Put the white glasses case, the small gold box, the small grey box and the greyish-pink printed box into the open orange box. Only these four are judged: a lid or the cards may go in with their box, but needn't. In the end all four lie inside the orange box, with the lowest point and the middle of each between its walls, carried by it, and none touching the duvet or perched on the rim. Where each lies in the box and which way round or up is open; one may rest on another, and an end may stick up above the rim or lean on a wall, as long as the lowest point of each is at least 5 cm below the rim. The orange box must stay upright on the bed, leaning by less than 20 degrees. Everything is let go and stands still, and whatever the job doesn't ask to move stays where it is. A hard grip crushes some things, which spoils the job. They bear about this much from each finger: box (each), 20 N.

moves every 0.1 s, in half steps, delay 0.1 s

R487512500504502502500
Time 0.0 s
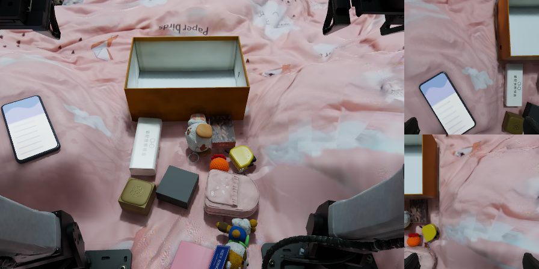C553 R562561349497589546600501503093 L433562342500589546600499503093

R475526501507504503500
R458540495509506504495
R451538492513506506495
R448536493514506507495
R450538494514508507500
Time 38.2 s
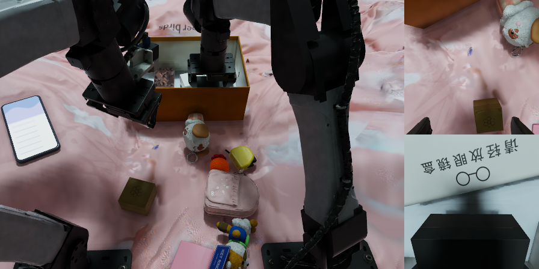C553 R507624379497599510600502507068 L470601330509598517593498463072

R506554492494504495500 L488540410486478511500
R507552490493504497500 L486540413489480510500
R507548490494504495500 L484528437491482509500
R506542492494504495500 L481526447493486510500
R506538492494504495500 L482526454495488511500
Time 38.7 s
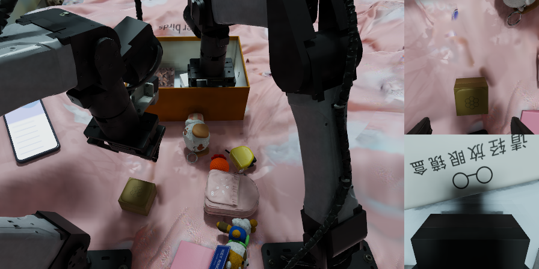C553 R507627379498600509600502507068 L472606317508599511595496471072

R506538492493504497500 L481526460495492511500
R506536492493504497500 L481524465497494510500
R506536492494504495500 L482522469499494511500
R506532492494504495500 L482520473500496509500
R504520495 L482518478500498509500
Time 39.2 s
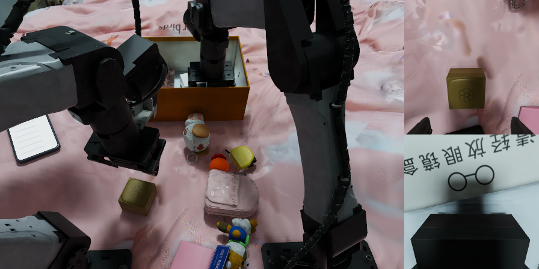C553 R507630379499600507600501507068 L472610312506599508596496474072

R503506499 L482518482500498509500
L482516482500498509500
L482518482500498509500
L482518482502500510500
L482522482502500510500
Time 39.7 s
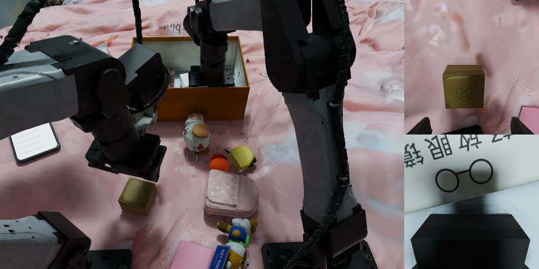C553 R508632378500600506600500506068 L472612310506600507597496475072

L479522483500500509500
L479518488502500510500
L478512490502500510500
L480508491503500508500
L480508491502500510500
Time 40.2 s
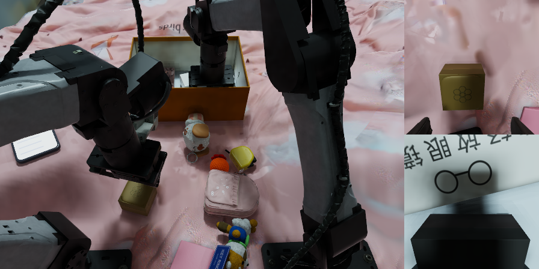C553 R508632378500600506600500505068 L472614309506600507597496475072

L478508490502500510500
L478508490502500510500
L482506491501500507500
L487502494499500506500
L492502494
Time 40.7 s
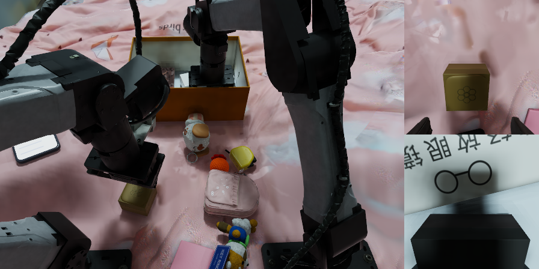C553 R508632378500600506600500505068 L471615309504600509597498475072

L494502495
L497502496
hold
hold
hold
